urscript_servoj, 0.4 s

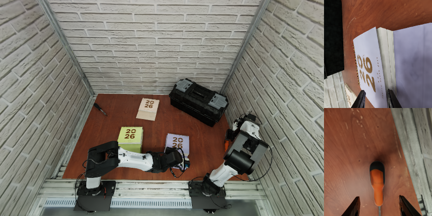R joints -38 95 65 -50 -4 -17, 262 -498 74, 16 -5 -99, -35 -94 -1, 55. L joints -77 112 64 -1 -33 48, 190 -133 61, 65 -41 -64, -62 20 -76, 30. Camera -130 -50 876, 63 0 -77, 0 -100 1
servoj([-0.6679, 1.6610, 1.1327, -0.8740, -0.0612, -0.3010]) # right
rq_move(105) # right
servoj([-1.3519, 1.9606, 1.1161, -0.0190, -0.5833, 0.8462]) # left
rq_move(174) # left

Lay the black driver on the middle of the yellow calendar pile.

rq_move(104) # right
servoj([-1.2714, 1.7914, 1.0208, 0.0051, -0.6338, 0.6567]) # left
